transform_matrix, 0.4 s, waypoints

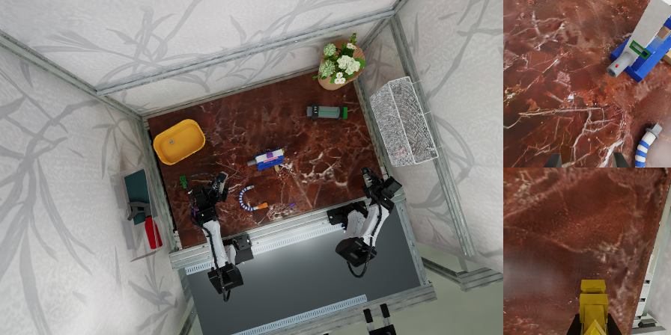R 119 -451 60, 29 -29 -91, 20 -91 36, 15. L 318 236 143, 49 -56 -67, -69 -72 9, 35. Camera 285 116 1378, 5 -1 -100, -27 -96 0
right matrix: 0.935 0.202 0.293 0.119 0.289 -0.912 -0.291 -0.451 0.208 0.357 -0.911 0.060; gripper: 0.015
left matrix: 0.536 -0.689 0.488 0.318 -0.418 -0.719 -0.555 0.236 0.733 0.094 -0.674 0.143; gripper: 0.035

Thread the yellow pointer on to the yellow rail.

right matrix: 0.841 0.256 0.476 0.156 0.454 -0.812 -0.366 -0.430 0.293 0.524 -0.800 0.060; gripper: 0.009
left matrix: 0.538 -0.690 0.485 0.317 -0.419 -0.717 -0.557 0.236 0.732 0.096 -0.675 0.142; gripper: 0.036
